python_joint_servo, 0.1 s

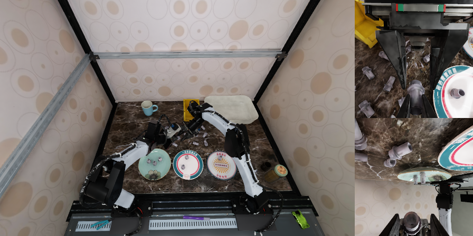R joints 31 141 127 -76 -52 90, 351 49 114, -38 69 -61, -87 -50 -2, 38. L joints -21 88 48 -3 30 25, 338 79 130, 41 -70 -58, -86 -51 -1, 15. Camera -107 76 877, 62 -1 -78, -2 -100 0
right.servo_j([0.542, 2.455, 2.223, -1.323, -0.901, 1.565])
right.gripper.move(0.038)
left.servo_j([-0.370, 1.528, 0.834, -0.048, 0.515, 0.435])
left.gripper.move(0.015)

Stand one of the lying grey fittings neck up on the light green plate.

right.servo_j([0.513, 2.389, 2.143, -1.276, -0.759, 1.236])
left.servo_j([-0.340, 1.393, 0.753, -0.157, 0.461, 0.390])
left.gripper.move(0.009)
